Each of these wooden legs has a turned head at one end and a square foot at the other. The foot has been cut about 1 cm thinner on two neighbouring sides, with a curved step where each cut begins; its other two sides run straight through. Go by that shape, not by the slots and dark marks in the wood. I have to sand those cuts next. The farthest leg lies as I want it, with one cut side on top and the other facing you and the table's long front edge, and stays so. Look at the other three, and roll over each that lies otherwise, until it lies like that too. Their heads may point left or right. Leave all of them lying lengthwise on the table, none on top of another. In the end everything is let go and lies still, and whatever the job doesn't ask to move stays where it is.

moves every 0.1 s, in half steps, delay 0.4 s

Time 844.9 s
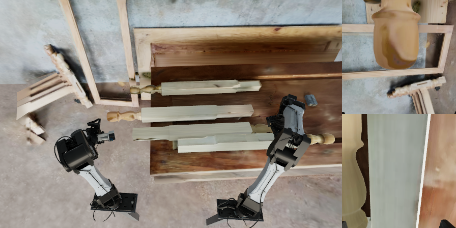C555 R645725372516599498508496400085 L405734391512536593501593464094

R511520498485504495500
R511518498485506495500
R509516497487506496500
R507514495489506496500
R506510489491504496500
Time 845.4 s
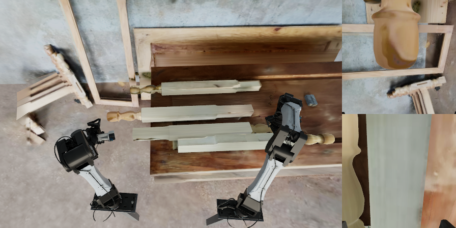C555 R646727374518598491507489401085 L405734391512536593501593464094

R506508487491504496500
R506508489491504496500
R506508489490504498500
R504508489492504499500
R504508491492504499500
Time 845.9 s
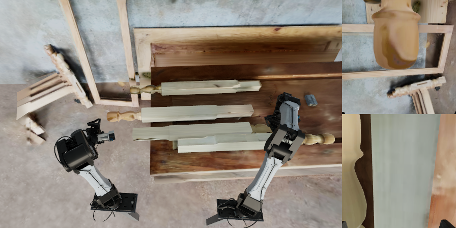C555 R647729375519598488506487401085 L405734391512536593501593464094

R502506490494504499500
R501504494
hold
hold
hold
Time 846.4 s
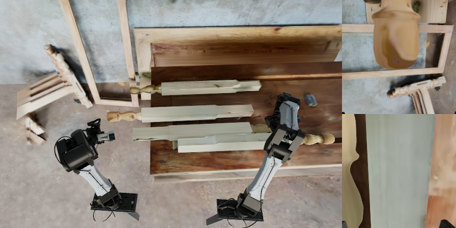C555 R647729374519597485505484401085 L405734391512536593501593464094

hold
hold
hold
R510514500496500499500
R519528497488500500500
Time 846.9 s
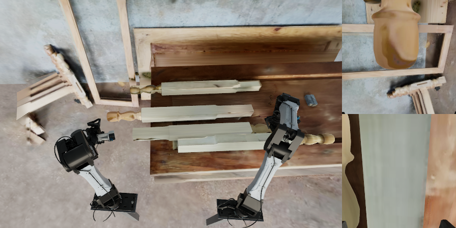C555 R648730373520597484504482402085 L405734391512536593501593464094

R526546491482500499500
R528556483476502500500
R521550475476500500500
R520538477478500498500
R516524477484502499500
R516516480492502499500
R511514484
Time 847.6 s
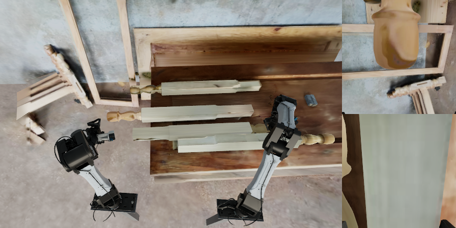C555 R650737374520595476504475403085 L405734391512536593501593464094

R509516485
R508510491500502500460
R507506495500500500460
R507504497502500500460
R506506501504500501460
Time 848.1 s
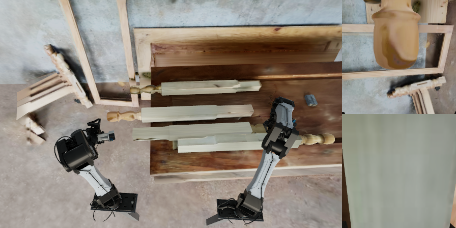C555 R652742372521593469504467406085 L405734391512536593501593464094

R506506501504500501460
R506506501504500501460
R510508512514500501490
R514510523525500498490
R511506518533500500490
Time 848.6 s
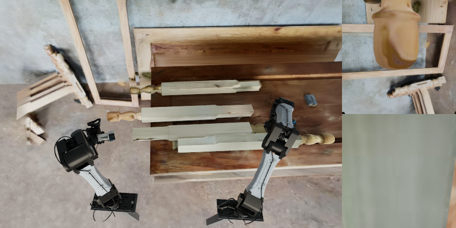C555 R652742371521592467504466406066 L405734391512536593501593464094

R512504514538500501490
R512504512542500502490
R512502512544498502490
R510502512542498502490
R510502510542498502490
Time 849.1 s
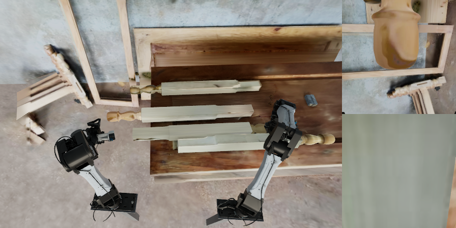C555 R652742370521594475504473404066 L405734391512536593501593464094

R508498510542498504490
R509496508542498504490
R509494508542498504490
R509492508542498504490
R507492507542498504490
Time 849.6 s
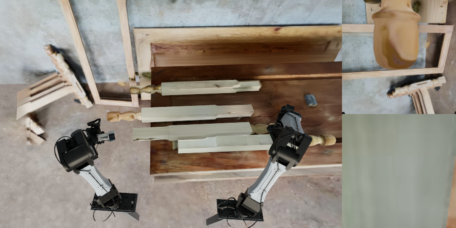C555 R652741368520598497504496400066 L405734391512536593501593464094

R507492505542498504490
R507492505544498504490
R507492505544498504490
R507492505542498502490
R507492505542498502490
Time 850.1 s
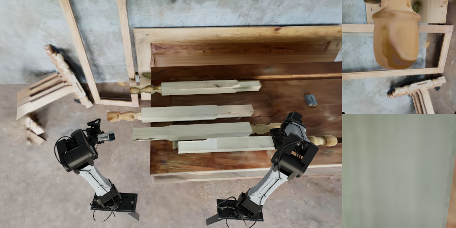C555 R652740365519596519504518402066 L405734391512536593501593464094

R507492505542498502490
R506492503542496502490
R506492503542496502490
R506492503542496502490
R506492503542496502490
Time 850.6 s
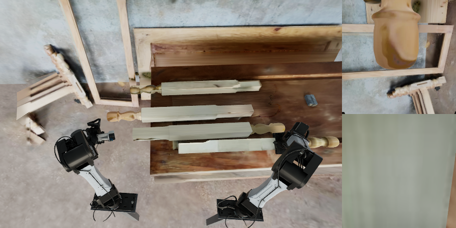C555 R653739363518590541504541409066 L405734391512536593501593464094

R506492503542496502490
R506490503542496502490
R506490503543496500490
R506488503543498500490
R506488501541498497490
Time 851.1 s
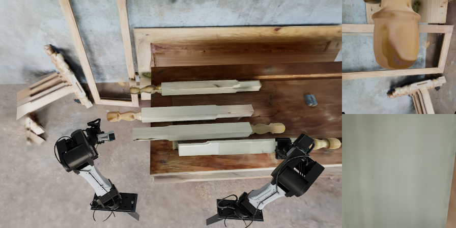C555 R653738360517578561504561421066 L405734391512536593501593464094

R506490501539498497490
R504490499539498499490
R504494499535498500490
R504496499529498499490
R504496501522498500490
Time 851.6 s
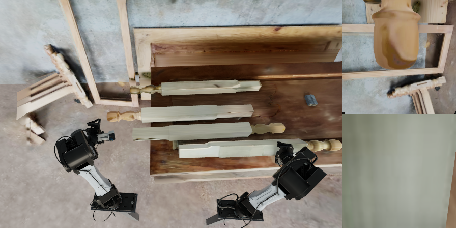C555 R653739356516561577503578438066 L405734391512536593501593464094

R502500500516500501490
R500504500512500502490
R500508498508500503490
R500508498505500505490
R500508500
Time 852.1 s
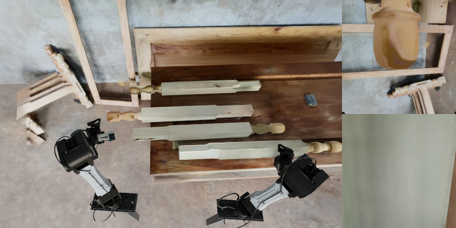C555 R653739354516547587502588452066 L405734391512536593501593464094

R500508500
R500508502
R500508502
R500508500
R500508502
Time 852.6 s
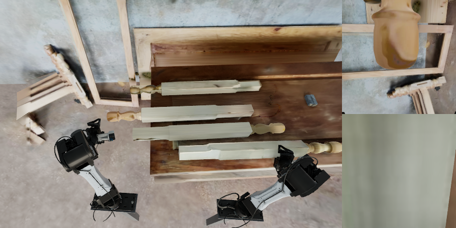C555 R653740354516542589502590457066 L405734391512536593501593464094

R500508502
R500508502
R500508502
R500508502
R500508502
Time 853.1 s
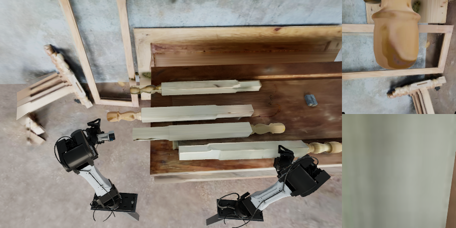C555 R653740354515542590502591458066 L405734391512536593501593464094

R500508502
R500506502
R500506502498502502514
R500508502498502502511
R500506500498502502510
R499490504
R497490506
R497490506
R494482489
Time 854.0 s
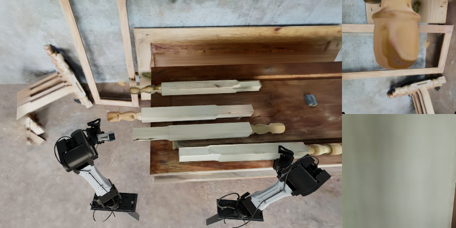C555 R654742353516544588499590456077 L405734391512536593501593464094

R492474474
R486464453
R482454434
R466446429491492503518
R453440435484486507518
R447454454484484509510
R459436466483486505500
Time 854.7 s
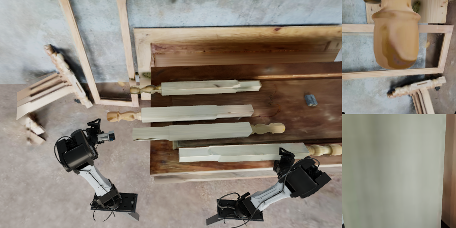C555 R653742348517546587495589454077 L405734391512536593501593464094

R470416472482488501500
R495380485484490487500
R511364496488490477500
R502410498491492484500
R488456498493492493500
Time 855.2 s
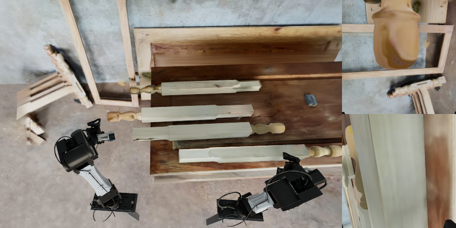C555 R649733337514556581491583444094 L405734391512536593501593464094

R480488496496492499500
R484486501501492496500
R493478505504492491500
R497474508504494489500
R499474508506494489500
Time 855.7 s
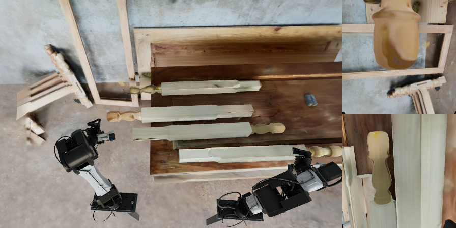C555 R652717335517562577497578438094 L405734391512536593501593464094

R499476508506494491500
R501484506505496495500
R501488506
R501490506
R499494504
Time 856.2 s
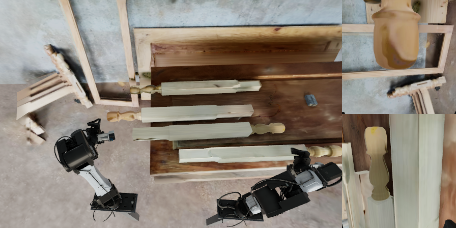C555 R650716335516562577498578437094 L405734391512536593501593464094

R500496502
hold
hold
hold
hold
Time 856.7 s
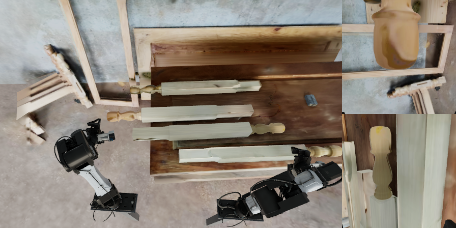C555 R650715335516561578501579438094 L405734391512536593501593464094

hold
hold
hold
hold
hold
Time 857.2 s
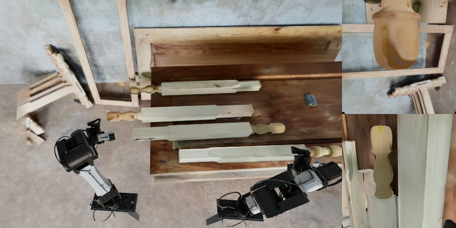C555 R650715335516560578501579439094 L405734391512536593501593464094

hold
hold
hold
hold
hold
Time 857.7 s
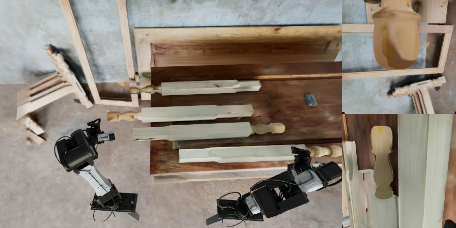C555 R650715335516560578501579439094 L405734391512536593501593464094

done
